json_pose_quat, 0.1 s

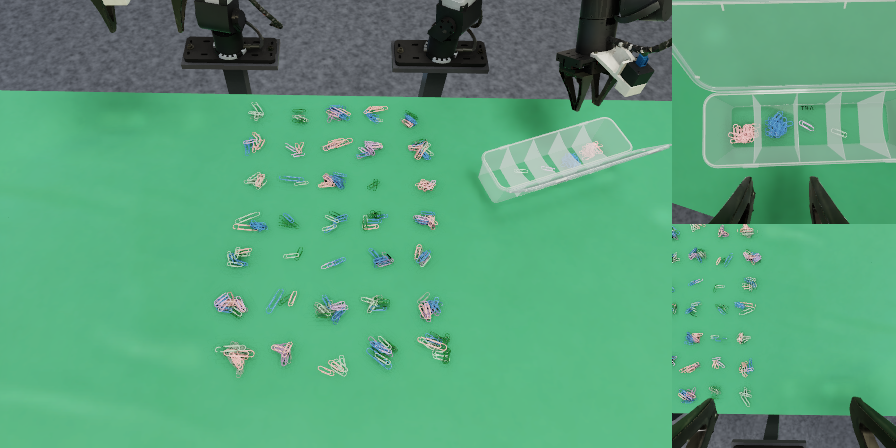R 273 -269 316, 49 1 -87, 3 -100 0, 93. L 245 445 139, 48 15 -87, 32 -95 2, 40. Camera 860 5 816, -47 0 -88, -1 100 1
{"right": {"position": [0.273, -0.269, 0.316], "rotation": [0.002, -0.967, -0.013, -0.253], "gripper": 0.093}, "left": {"position": [0.245, 0.445, 0.139], "rotation": [0.034, -0.953, -0.158, -0.256], "gripper": 0.040}}

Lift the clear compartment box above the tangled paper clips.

{"left": {"position": [0.251, 0.465, 0.123], "rotation": [0.042, -0.946, -0.156, -0.282]}}
